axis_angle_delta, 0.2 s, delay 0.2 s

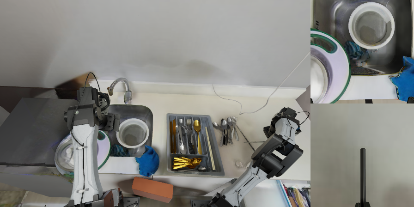R 331 -605 87, 0 -42 -91, -99 -10 5, 5. L 274 277 293, 43 -1 -90, 0 -100 1, 92. Camera -69 72 877, 63 0 -78, 3 -100 3

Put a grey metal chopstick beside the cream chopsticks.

right position: 3.2 5.7 3.6; rotation: -0.10 -0.18 0.98 16.4; gripper: 0.0
left rotation: 0.18 -0.98 -0.05 0.1
